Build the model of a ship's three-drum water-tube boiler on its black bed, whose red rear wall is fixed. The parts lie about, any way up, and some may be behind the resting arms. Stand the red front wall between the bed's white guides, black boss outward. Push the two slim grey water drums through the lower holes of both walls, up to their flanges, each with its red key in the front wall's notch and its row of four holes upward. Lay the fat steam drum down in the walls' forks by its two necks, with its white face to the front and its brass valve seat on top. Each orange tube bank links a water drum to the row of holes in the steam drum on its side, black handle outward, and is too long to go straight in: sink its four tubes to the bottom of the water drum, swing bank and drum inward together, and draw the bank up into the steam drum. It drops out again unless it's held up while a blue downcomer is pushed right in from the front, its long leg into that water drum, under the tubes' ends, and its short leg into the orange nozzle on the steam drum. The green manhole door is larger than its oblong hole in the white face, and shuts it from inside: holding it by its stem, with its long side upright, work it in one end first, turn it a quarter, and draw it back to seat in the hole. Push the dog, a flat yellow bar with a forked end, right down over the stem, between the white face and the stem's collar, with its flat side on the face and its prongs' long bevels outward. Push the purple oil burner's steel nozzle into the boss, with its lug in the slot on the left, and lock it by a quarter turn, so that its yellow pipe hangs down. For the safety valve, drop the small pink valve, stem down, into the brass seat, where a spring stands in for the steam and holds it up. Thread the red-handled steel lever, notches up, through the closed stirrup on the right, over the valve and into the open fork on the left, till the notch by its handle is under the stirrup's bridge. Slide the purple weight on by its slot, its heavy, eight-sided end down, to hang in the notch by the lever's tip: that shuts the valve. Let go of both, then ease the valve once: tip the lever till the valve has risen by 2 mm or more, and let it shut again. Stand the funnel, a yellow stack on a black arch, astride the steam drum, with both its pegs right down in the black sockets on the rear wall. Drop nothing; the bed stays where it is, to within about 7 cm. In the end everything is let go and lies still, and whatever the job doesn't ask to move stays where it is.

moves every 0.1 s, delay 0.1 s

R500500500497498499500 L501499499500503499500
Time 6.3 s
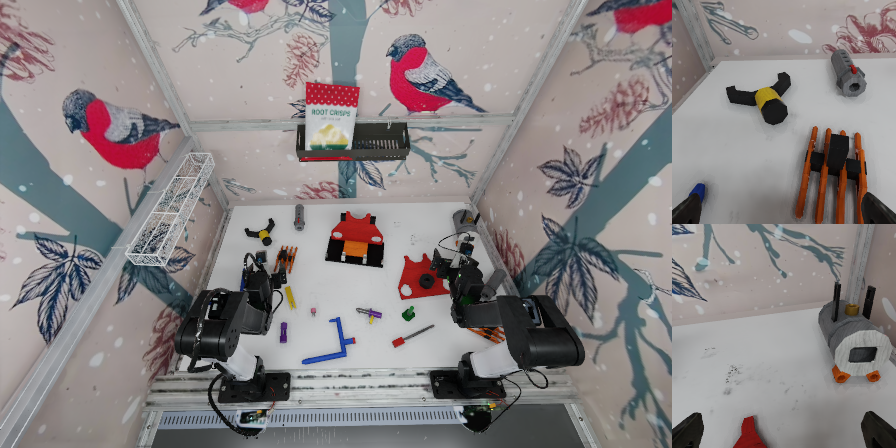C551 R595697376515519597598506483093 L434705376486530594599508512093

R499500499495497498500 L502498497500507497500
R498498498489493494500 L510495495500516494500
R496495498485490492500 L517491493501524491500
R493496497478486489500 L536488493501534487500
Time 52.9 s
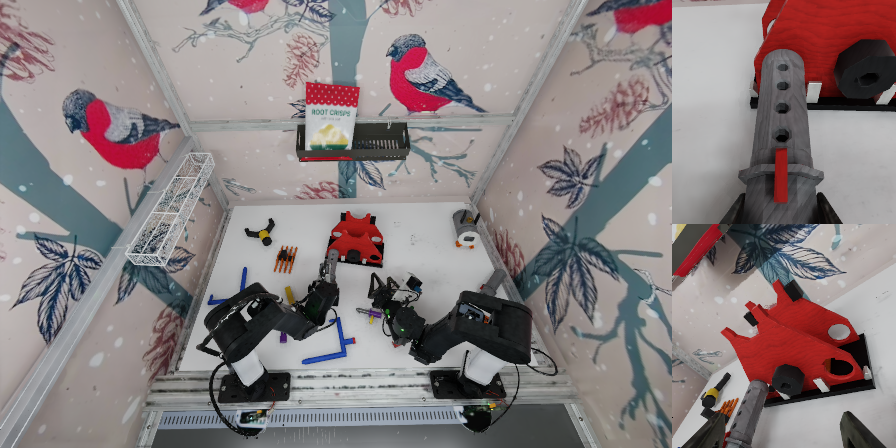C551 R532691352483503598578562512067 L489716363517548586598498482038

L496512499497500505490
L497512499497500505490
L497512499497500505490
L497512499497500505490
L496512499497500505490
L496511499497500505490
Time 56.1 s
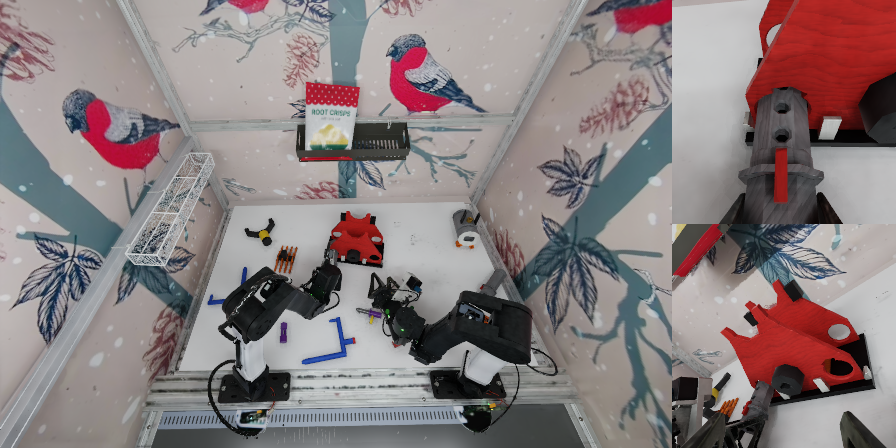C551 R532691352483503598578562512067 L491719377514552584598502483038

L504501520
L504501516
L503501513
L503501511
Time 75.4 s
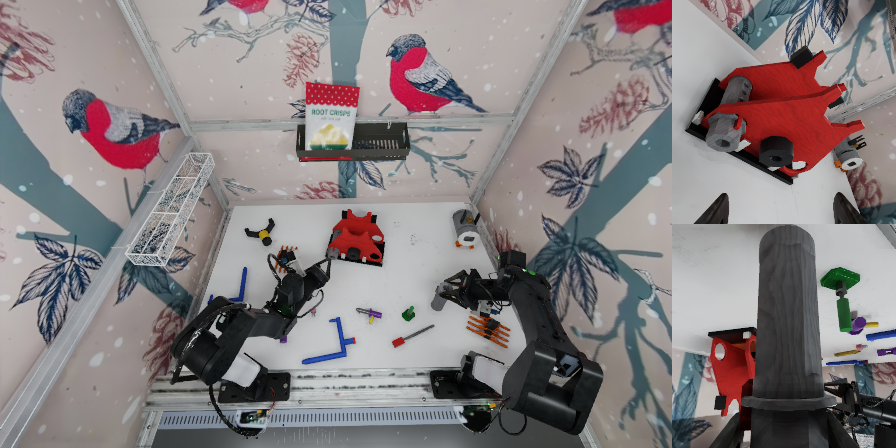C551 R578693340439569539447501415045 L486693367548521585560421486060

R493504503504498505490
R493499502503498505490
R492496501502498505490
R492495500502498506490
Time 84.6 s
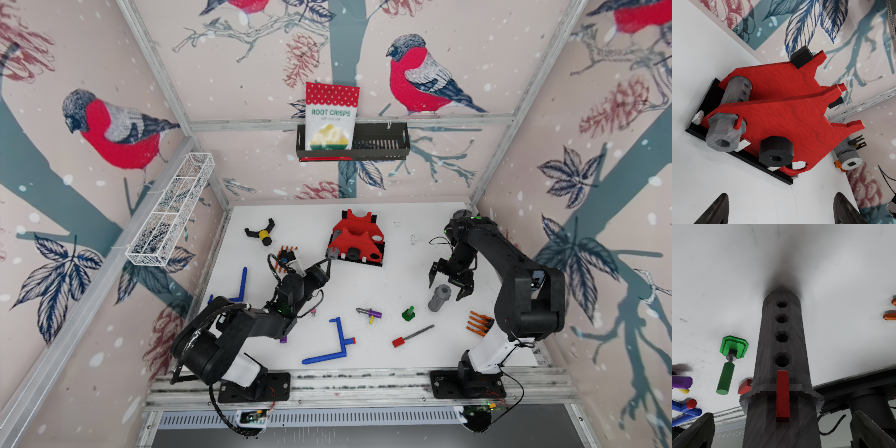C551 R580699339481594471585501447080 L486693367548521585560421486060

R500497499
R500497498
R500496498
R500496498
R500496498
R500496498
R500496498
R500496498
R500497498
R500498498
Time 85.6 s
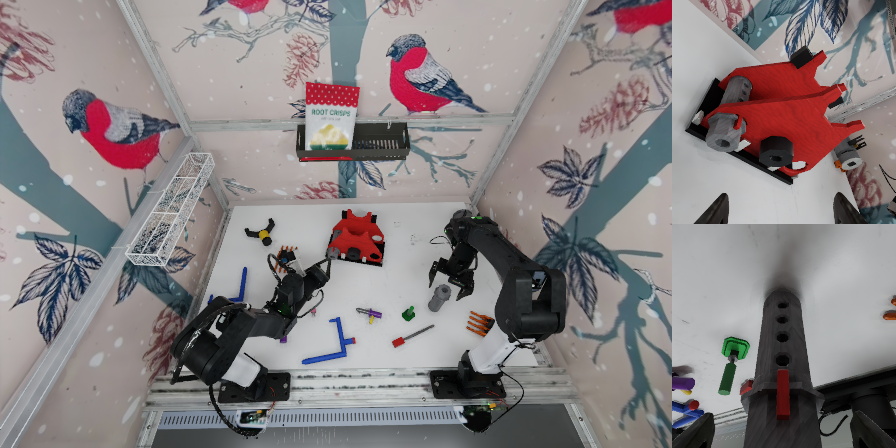C551 R580699339481594472584501446080 L486693367548521585560421486060

hold
hold
hold
hold
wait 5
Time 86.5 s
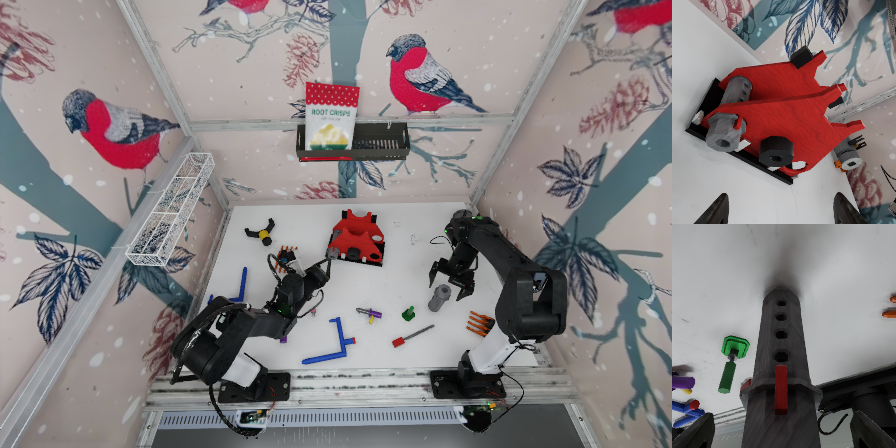C551 R580699339481594472584501446080 L486693367548521585560421486060

hold
R500500500500500500460
R500500500500500500460
R500500500500500500464
R500500500500500500484
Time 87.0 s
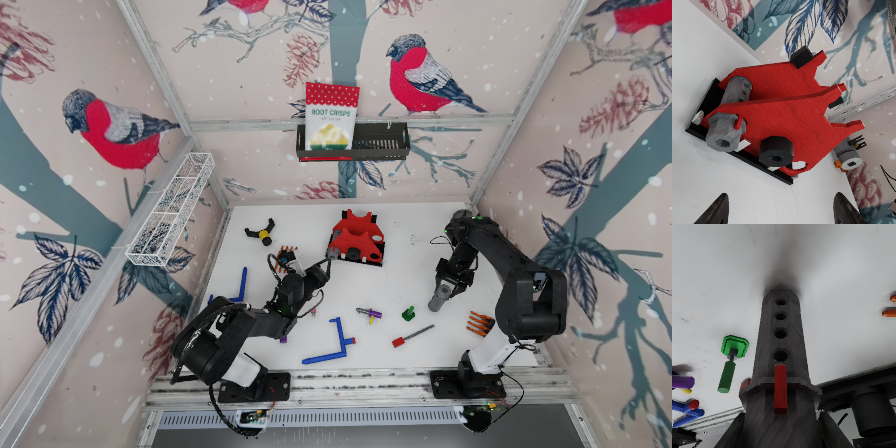C551 R580699338481594472584500446039 L486693367548521585560421486060

R500500500500500500487
R500500500500500500488
R500500500500500500488
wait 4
R500493500
R500487500
R495483501504499499490
R490481504508499498490
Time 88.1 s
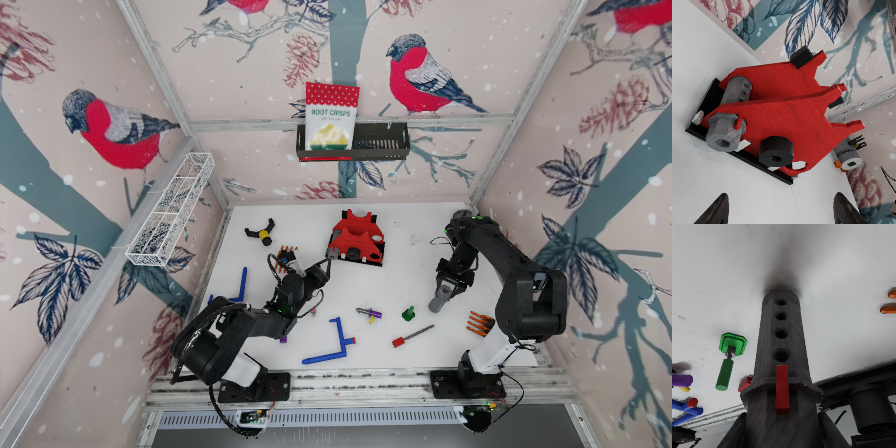C551 R580698338482594471584500446038 L486693367548521585560421486060

R478478507518497494490
R469476510526496491490
R459479513535496488490
R454485517540497486490
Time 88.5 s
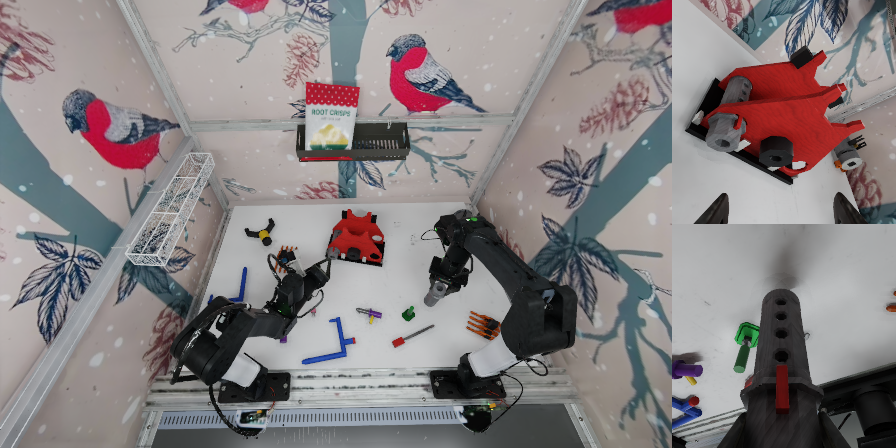C551 R572691337490598486589502454038 L486693367548521585560421486060

R453496522543499485490
R453502529545501485490
R452511534549503486490
R449515537553503487490
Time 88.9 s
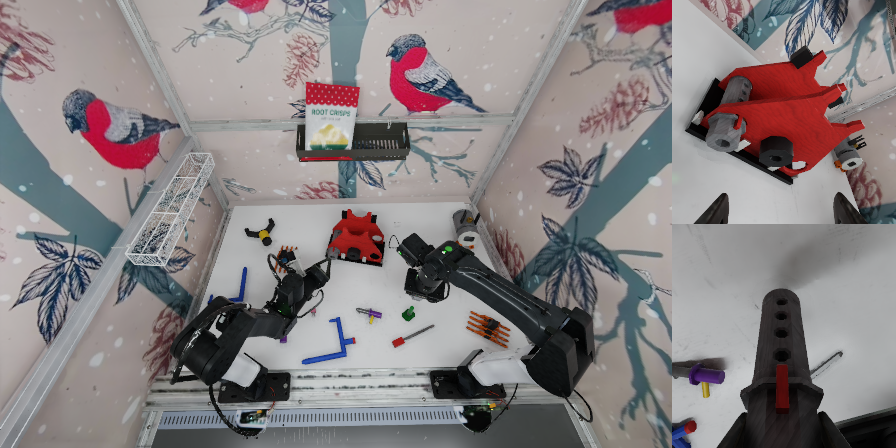C551 R555692335507598520595500468038 L486693367548521585560421486060

R446523539556502489490
R442529540557501490490
R444532538555501493490
R446529536552500496490
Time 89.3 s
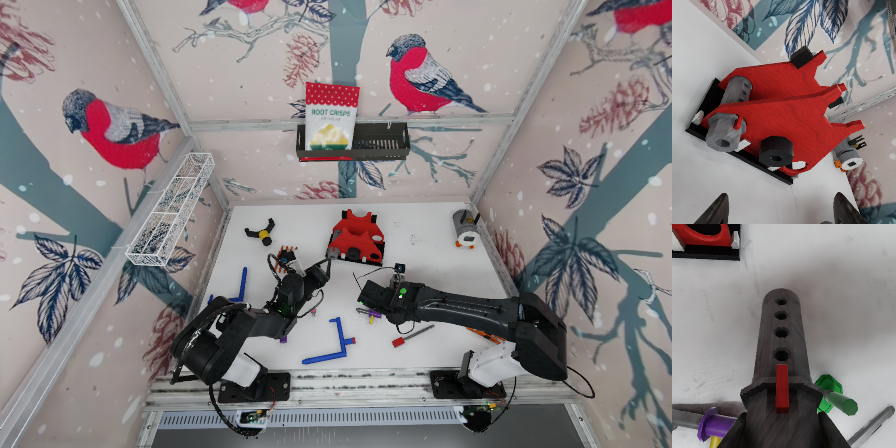C551 R541706338521578559597491478038 L486693367548521585560421486060

R454520532546501501490
R460513528541501503490
R468506522533501505490
R475504516527501504490
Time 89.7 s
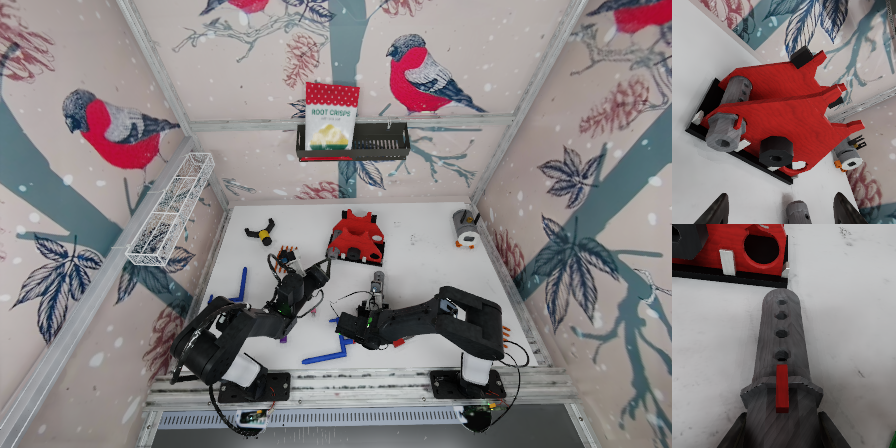C551 R529719344523551583597489479038 L486693367548521585560421486060

R484497518520501504490
R491493521515502504490
R496490521511502504490
R498492521509502503490
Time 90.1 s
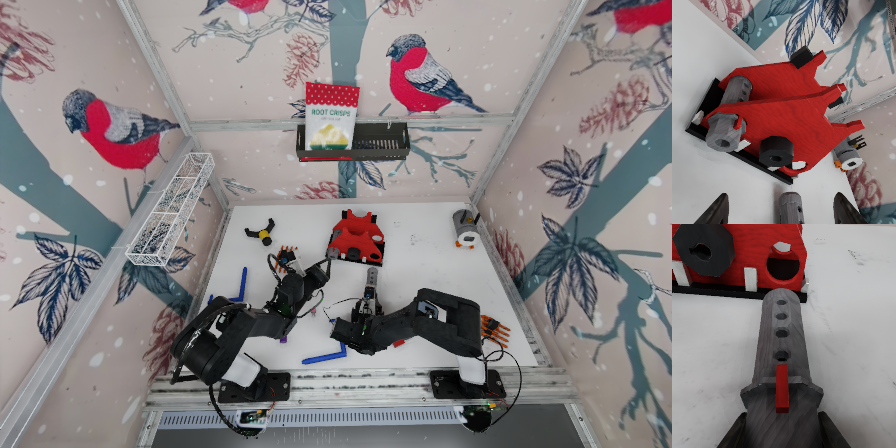C551 R524721347521540589598493480038 L486693367548521585560421486060

R500494516507502501490
R499493512507502501490
R498493509506502502490
R499494508506503502490
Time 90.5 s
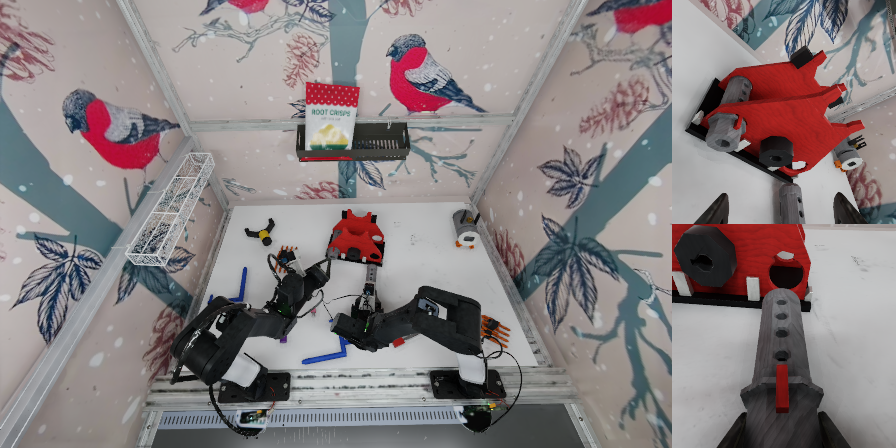C551 R525720350520539590598494480038 L486693367548521585560421486060

R500494508506503502490
R501494507506503502490
R501495507506503502490
R501495507506503502490
R501495507506503502490
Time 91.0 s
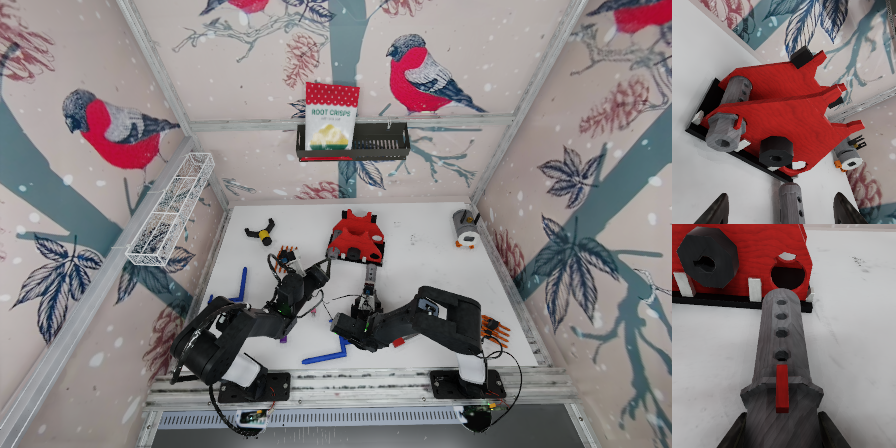C551 R524720350520539590598494481038 L486693367548521585560421486060

R501494507506503502490
R501494507506503501490
R501494507506503501490
R501494507506503501490
R501494507506503502490
R501494507506503502490
R501495507506503502490
R501494507506504502490
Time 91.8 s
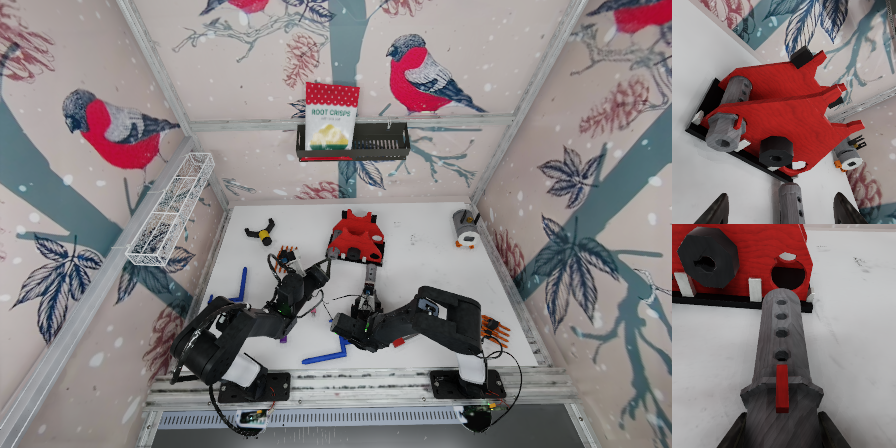C551 R524720350520538590598494481038 L486693367548521585560421486060

R501494507506504502490
R501494507505503501490
R501494508506503501490
R500494508506503502490
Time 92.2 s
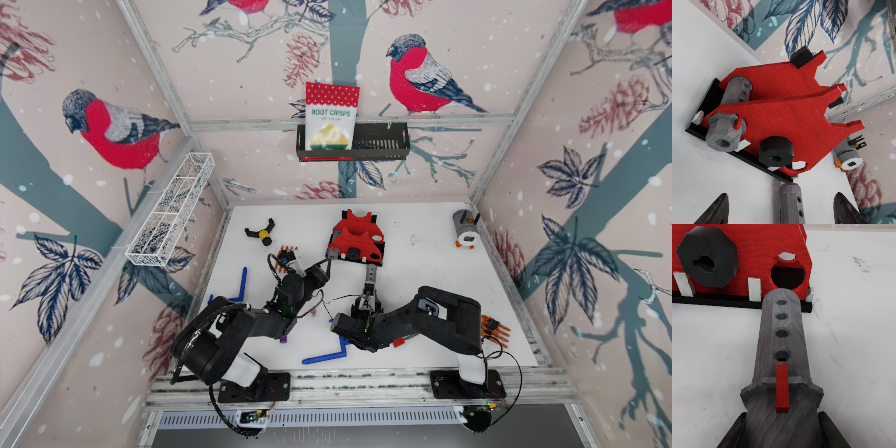C551 R524720350520538590598494481038 L486693367548521585560421486060

R500494508506503502490
R501494507506504502490
R501494507506504502490
R501494507505504502490
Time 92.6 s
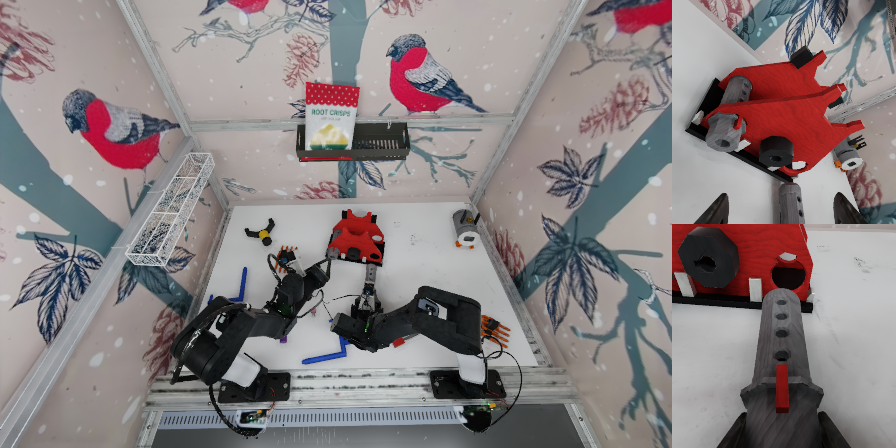C551 R524720350520538590598494481038 L486693367548521585560421486060

R501494508506503502490
R500494508506503502490
R500494508506503502490
R500494507506504502490
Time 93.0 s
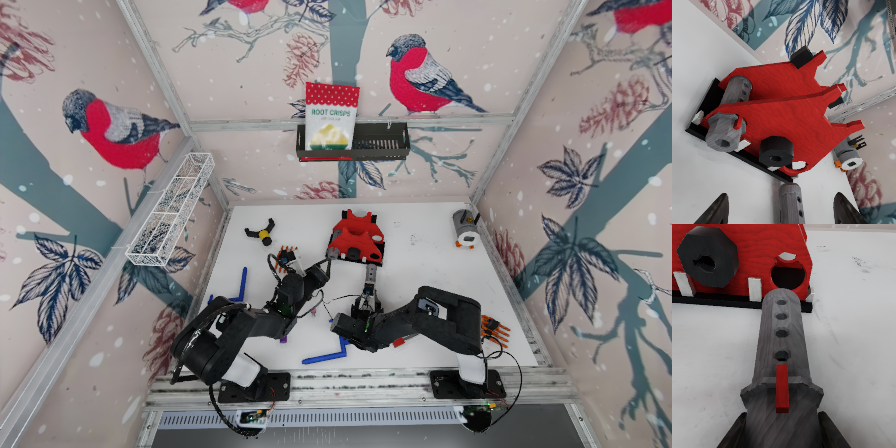C551 R524720350520538590598494481038 L486693367548521585560421486060

R501494507506504502490
R502494511505504502490
R502494515506504502490
R503493519506504502490
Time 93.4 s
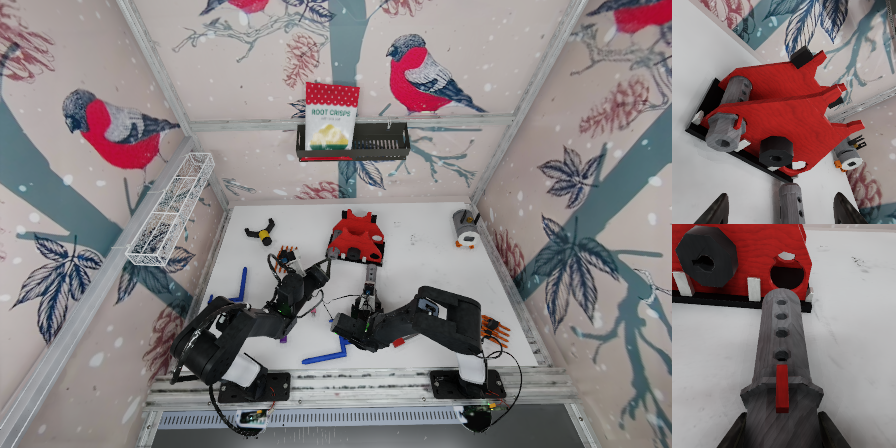C551 R525720350520538590598494481038 L486693367548521585560421486060

R503493520505504502490
R503494519505503502490
R502495517505503502490
R500496513504502503490
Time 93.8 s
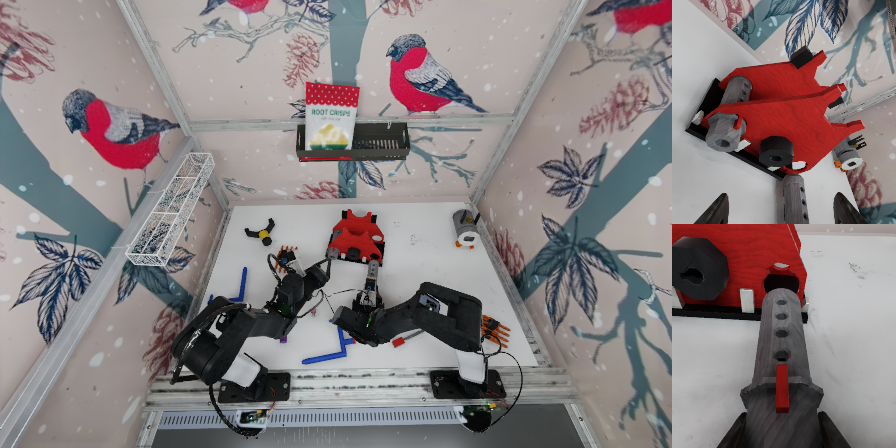C551 R526720354522537590597493478038 L486693367548521585560421486060

R498496510504502503490
R498497508504502503490
R498497507504502503490
R498497507504502503490
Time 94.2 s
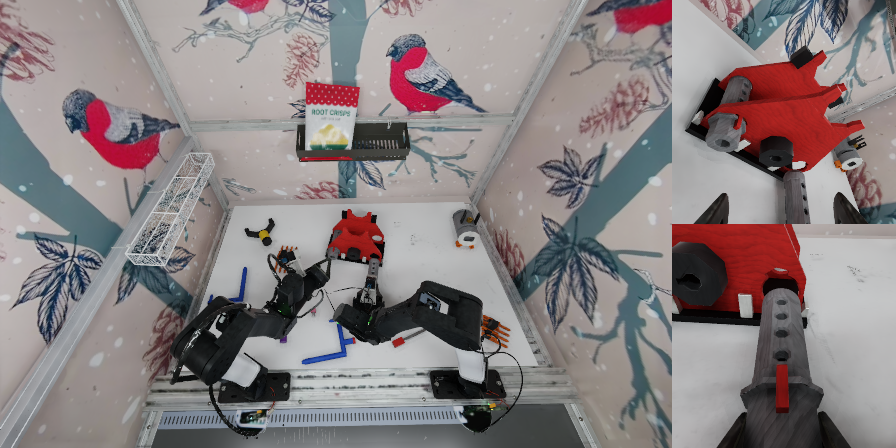C551 R526719355523537590597493478038 L486693367548521585560421486060

R498497507503502503490
R499498507503502503490
R499498507503502503490
R498497507503502503490
R498497507503502503490
R499497507503502503490
R498498507503502503490
R498497507503502503490
R498497507503502503490
R498497507503502503490
R498497507503502503490
R498497507503502503490
R498498506503502503490
R498498504503501502490
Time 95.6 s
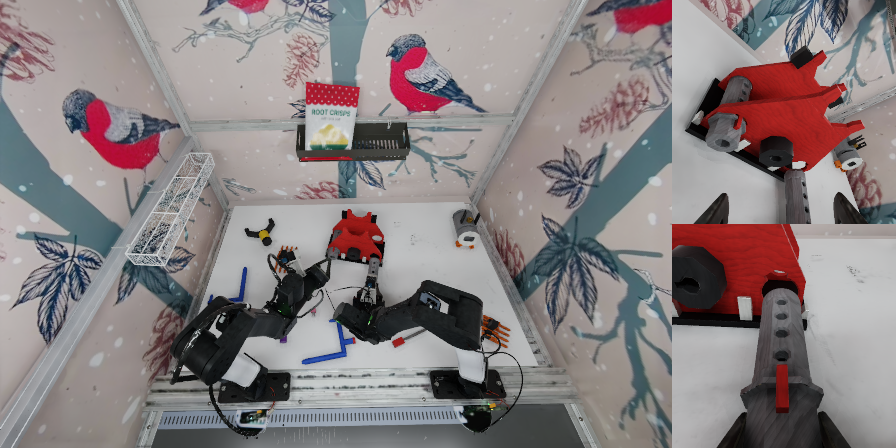C551 R527719356523536590597495478038 L486693367548521585560421486060

R498499503
R498499502
hold
hold
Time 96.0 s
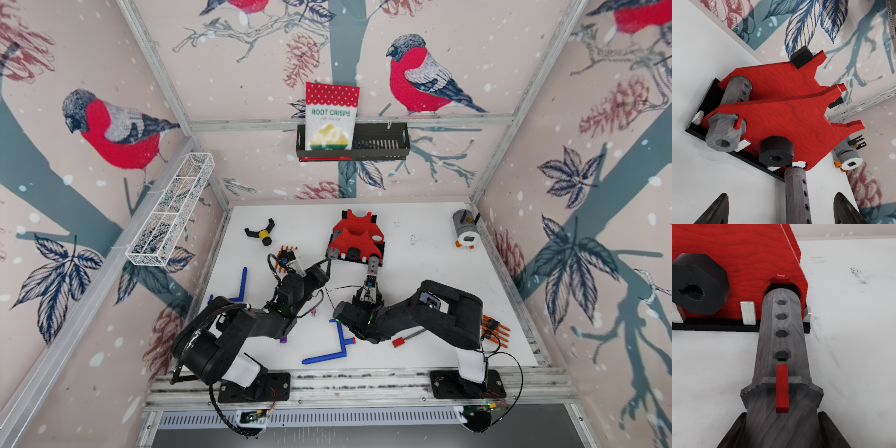C551 R526718357522536591597497477038 L486693367548521585560421486060

hold
R501500505
R502500509
R503499514
R503499516
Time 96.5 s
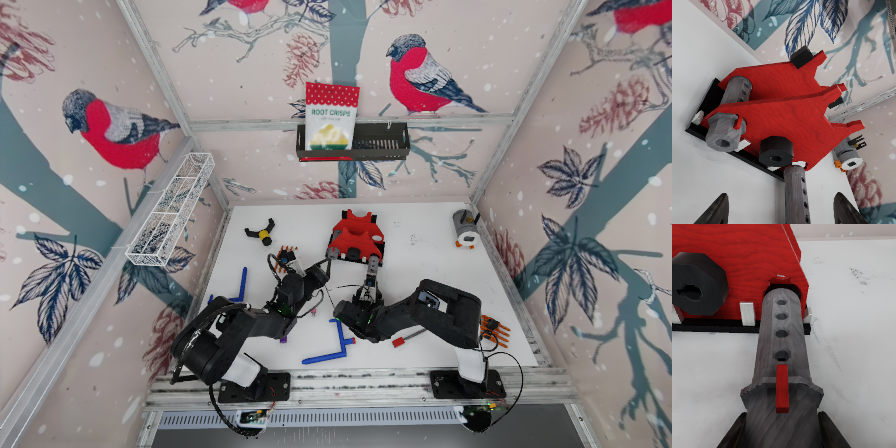C551 R526719357523536591597496477038 L486693367548521585560421486060

R503500517
R503500518
R504500521
R504500523
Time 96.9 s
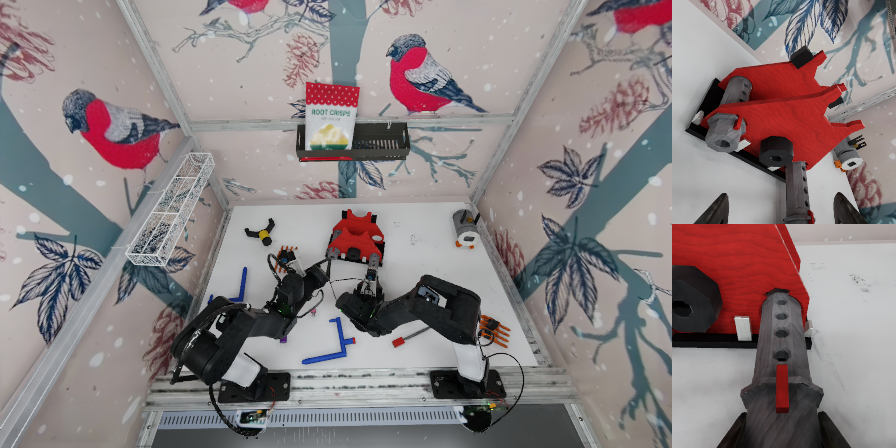C551 R528719363524535591597496476038 L486693367548521585560421486060

R505500524
R504499525
R504499526
R504499527
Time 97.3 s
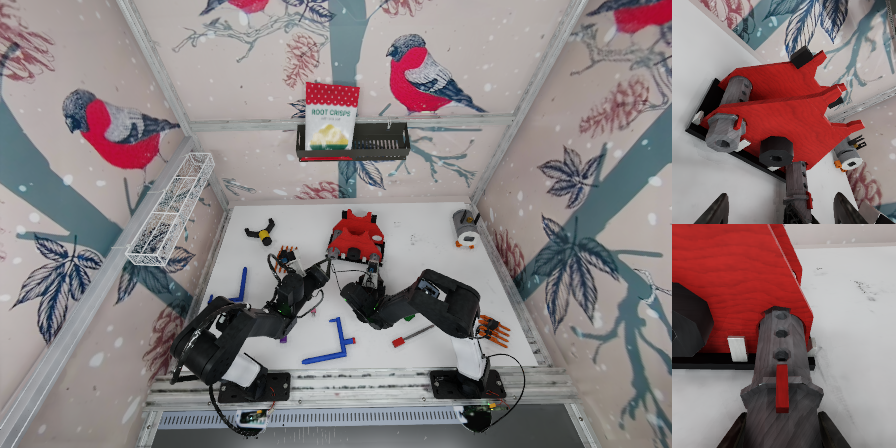C551 R529719369523535591597496476038 L486693367548521585560421486060

R504499525
R503499523
R502499519
R502499516
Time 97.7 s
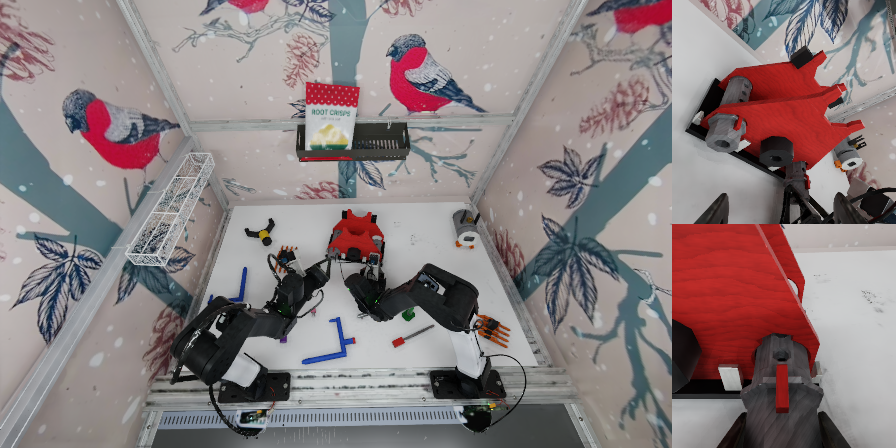C551 R531719376524535591597496476038 L486693367548521585560421486060

R501499515
R501499514
R501499514
R501499514
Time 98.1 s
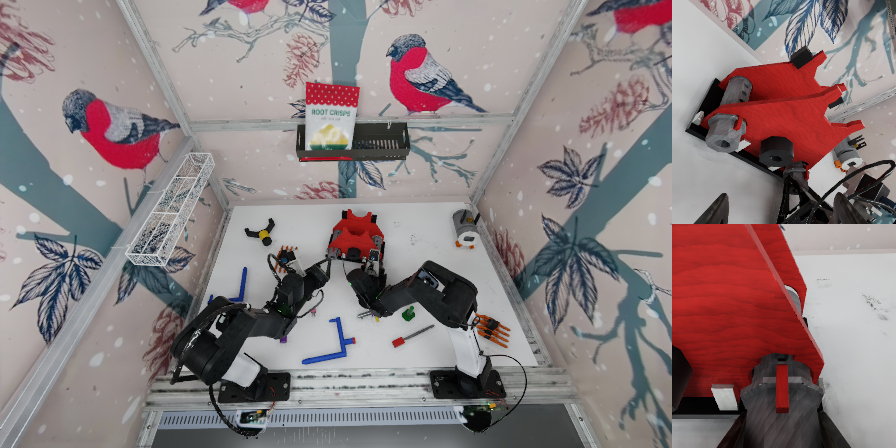C551 R532719381524535591597495477038 L486693367548521585560421486060

R500499511
R500499509
R500499508
R500499507
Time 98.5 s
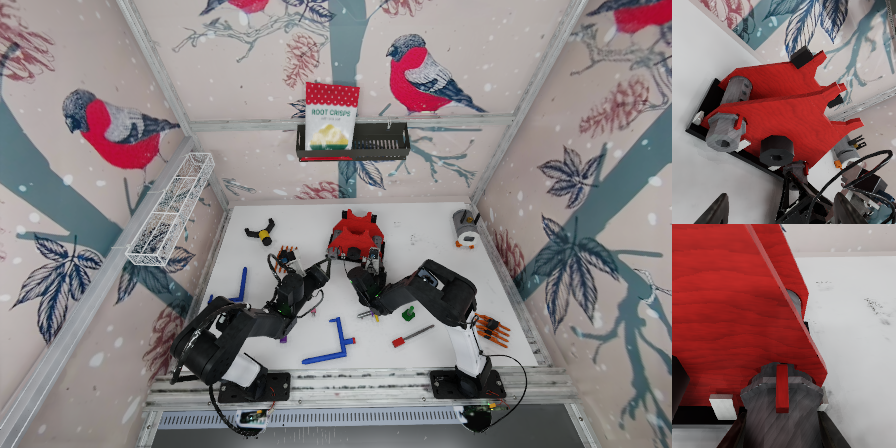C551 R532719382524535591597494477038 L486693367548521585560421486060

R500499505
R500499505
R499499504
R499500504
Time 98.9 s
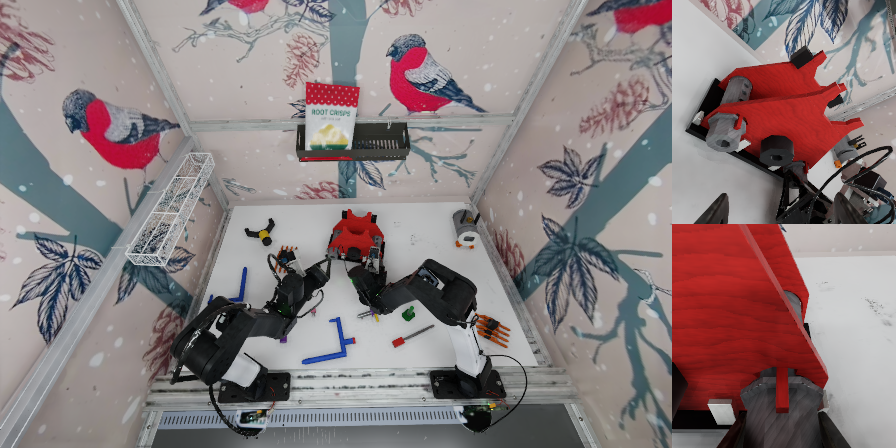C551 R532719383523535591597495477038 L486693367548521585560421486060

R499499503
R499499503
R499499503
R499500503
R499499503
R499499502
R499499502
R499500502
R499500502
R499499502
R499499502
R499499502
R499499502
R499499502
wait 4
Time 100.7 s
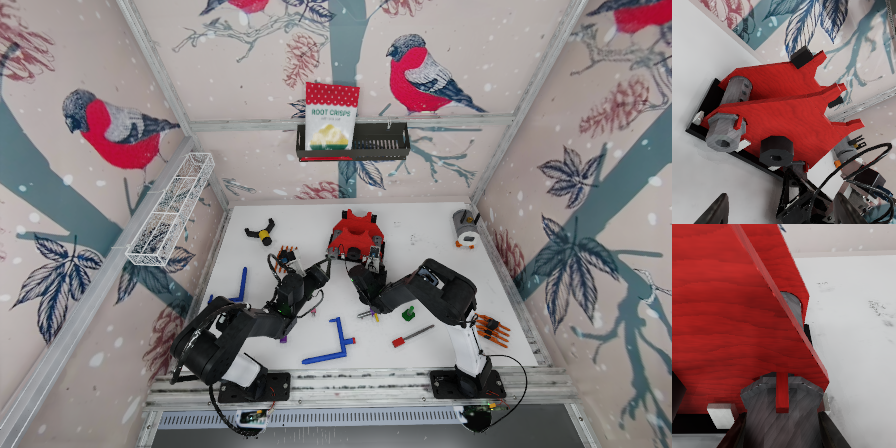C551 R532719384523535591597495477038 L486693367548521585560421486060

hold
R498501499 L499500497498503501500
R497502498500499500490 L498500494497505502500
R497502498500499500514 L493505485494510504500
R497502498500499500509 L488513477492514507500
R495499490500499500506 L488522472490515508500
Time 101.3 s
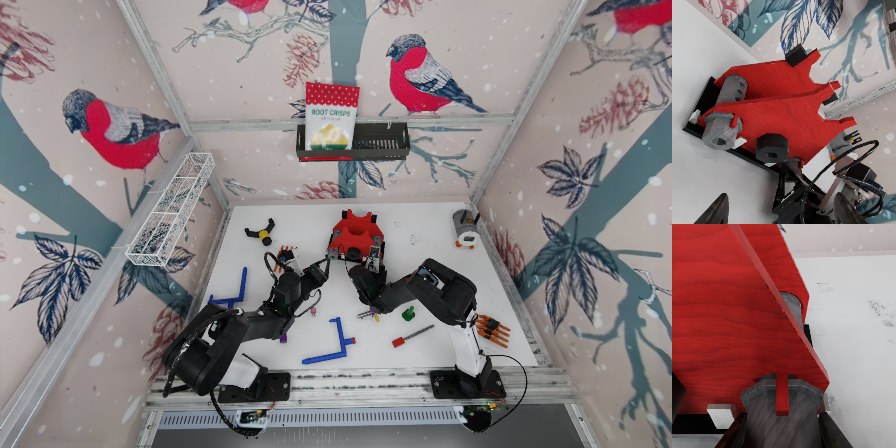C551 R533719384523535591597496477044 L484691366551522583559421484060

R494497480 L492528470488516509500
R495492471 L497527475489514507500
R495486463 L498523479491511506500
R514472462 L500518485493508504500
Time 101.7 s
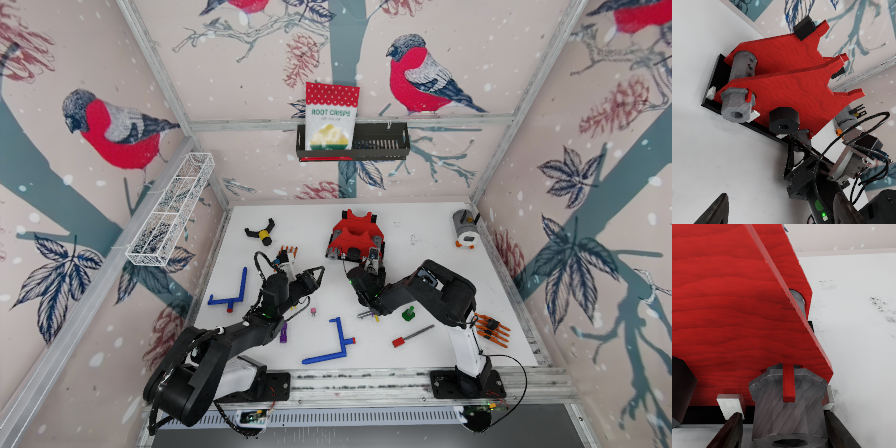C551 R531718381522535591597497477047 L481695360558530575562423483060

R532462464 L501513489495505503500
R557462472500502498505 L500509493497503502500
R569466480499502497505 L499506495498502501500
R577476491495501495512 L499505496
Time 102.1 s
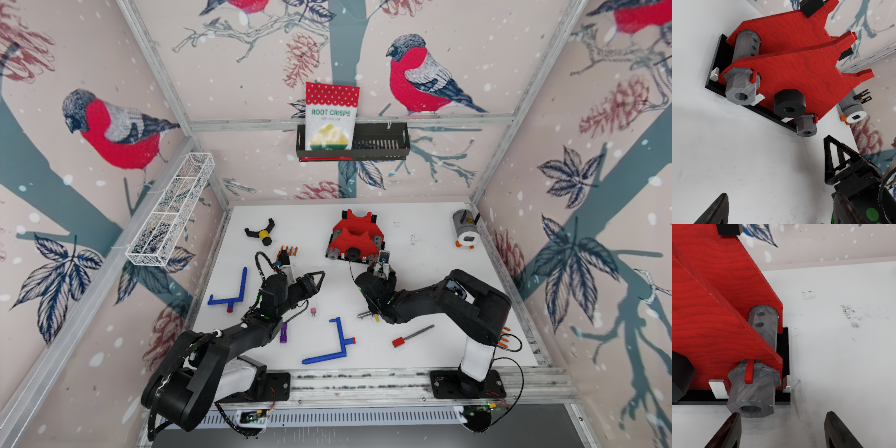C551 R540707372522534592597499477050 L481697357561534571563424483060

R575482496490499495509 L498505497
R570487500486496495514 L498505497
R567493500482494495509 L498505497
R565503500479492495514 L498505497
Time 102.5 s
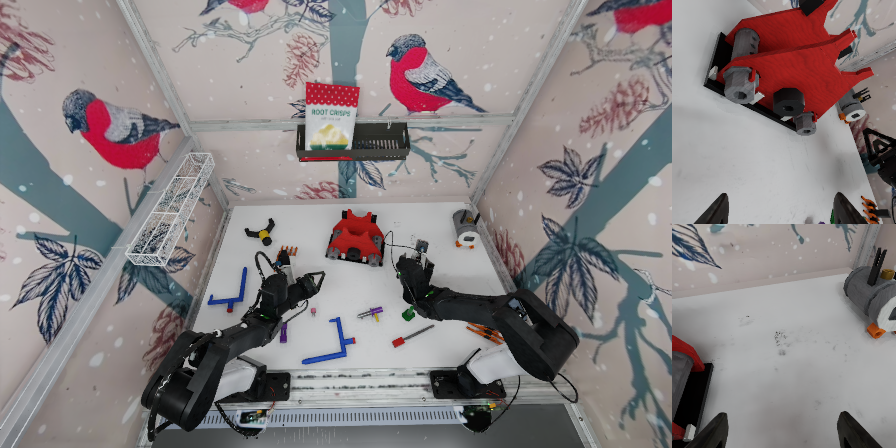C551 R568696373530536588595500468066 L481697357562534571562424482060

R562510500477489496509 L498505497
R558511504478487499514 L498505497
R554506510481486502510 L498505497
R550504516486485504511 L498505497
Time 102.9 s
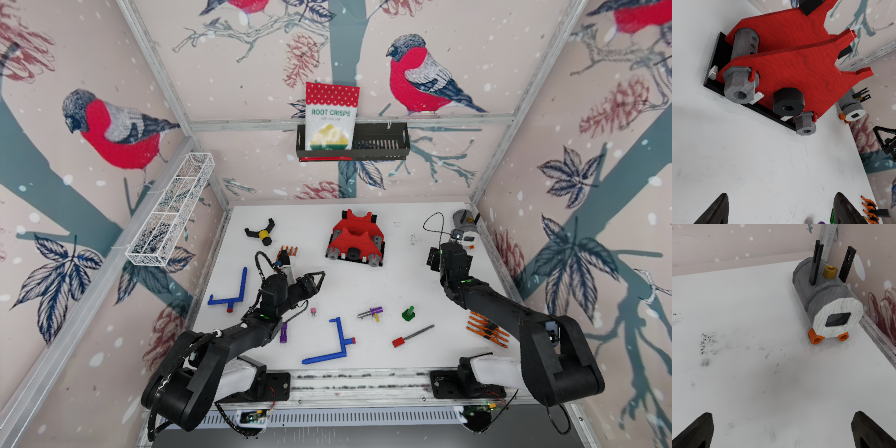C551 R593695375534549580593493465081 L481697357562534571562424482060

R547507520488484505506 L498504498
R542516524490483506500 L499502498
R538518528492482507500 L500501499
R522520534497483507500
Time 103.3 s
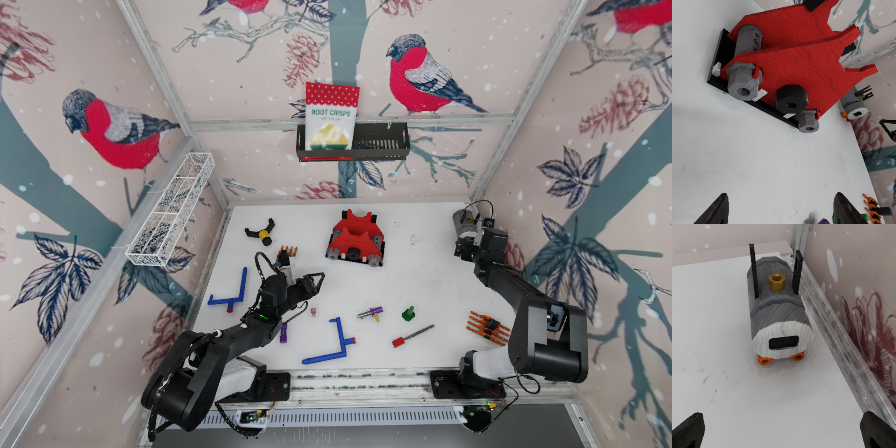C551 R621696382530559575594494467092 L481698357562535570563424483060

R510521537501484506500
R496521535503486504500
R489517533504489502500
R489507527504491501500
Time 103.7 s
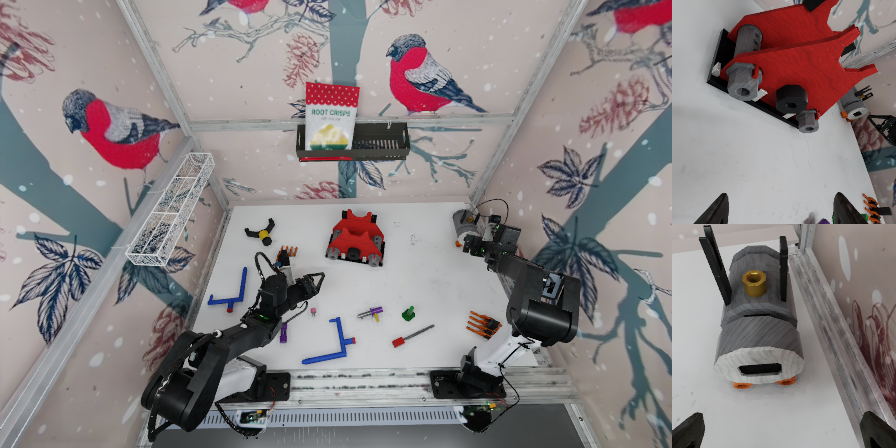C551 R630705392520563575597499475092 L481698357562535570563424483060

R490500523504494500500
R490496515504494500500
R488496509503495500500
R487498505501495501500
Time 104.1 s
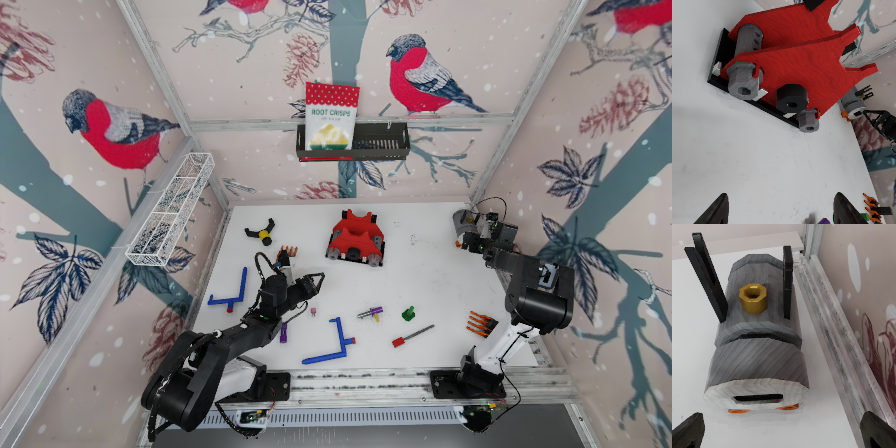C551 R631707397519561577597499477092 L481698357562535570563424483060

R486499504501495501500
R486500503500495501500
R486500503500495501500
R486500503500495501500
R486500503500495501500
R486500503500495501500
R488501502500495501500
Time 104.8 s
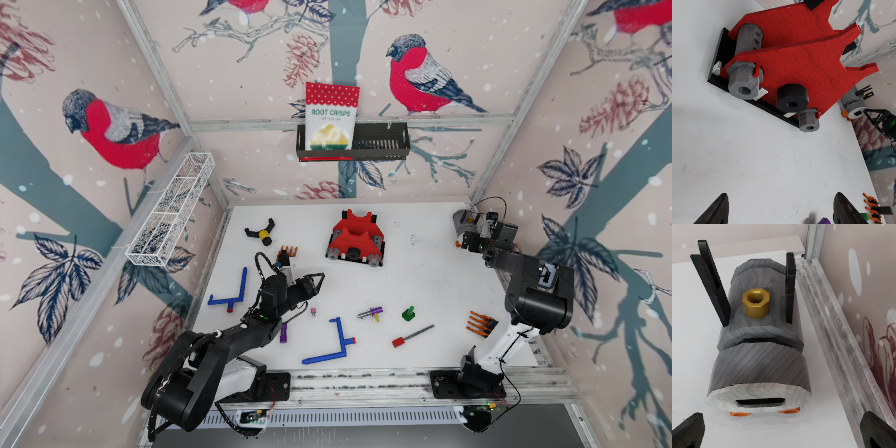C551 R631707398518560578598499478092 L481698356562535570563424483060

R492500501500497501500
R496501500
R498501499
R498501499
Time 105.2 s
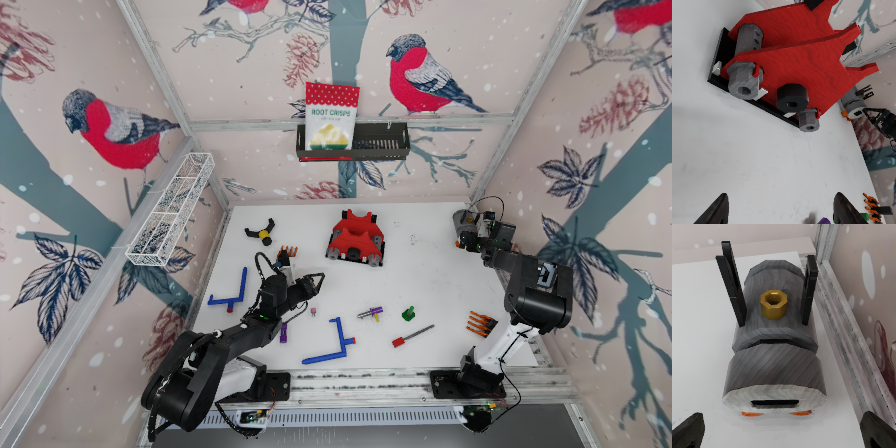C551 R629707398515560579598500481092 L481698356562535570563424483060

R498501499
R498501499
R498501499
R498501499
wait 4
R499507503
R499514507
R499519512500499500500
R501522515
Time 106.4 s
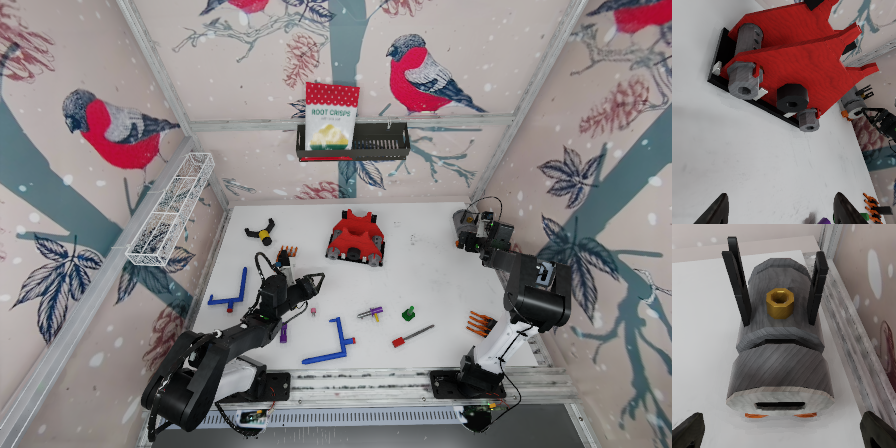C551 R628709399514560578598500482092 L481698356562535570563424483060

R504515518
R505506522503500499500
R506500522504501499500
R505500519503501499500
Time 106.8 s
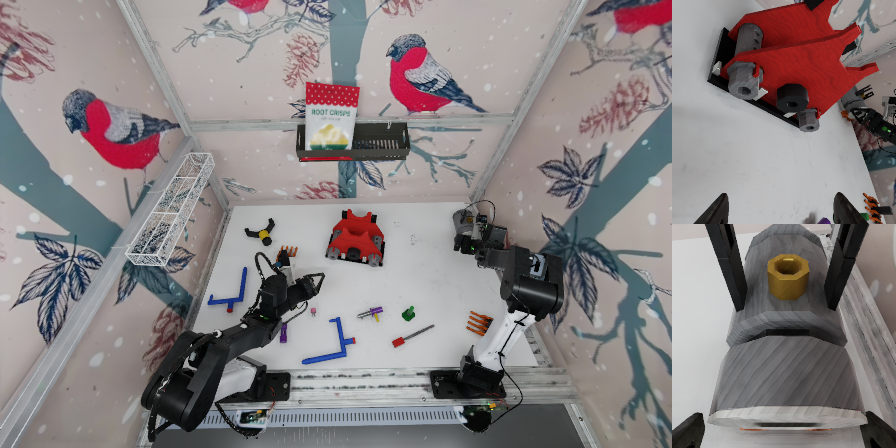C551 R627716403513562577599501483092 L481698356562535570563424483060

R504500512
R504500508
R504499505
R505498505
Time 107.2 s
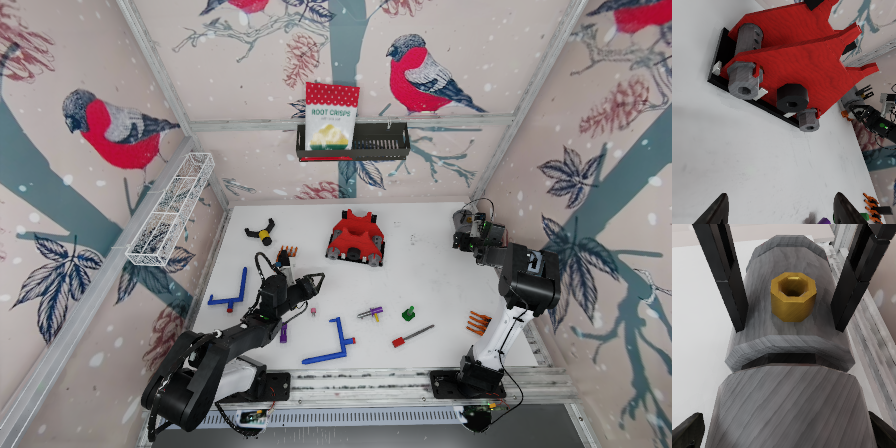C551 R628717406513561578599500483092 L481698356562535570563424483060

R504498504
R504498504
R504498504
R504498504
R504498504
R504499504
R503500502
R502501501
R502501500
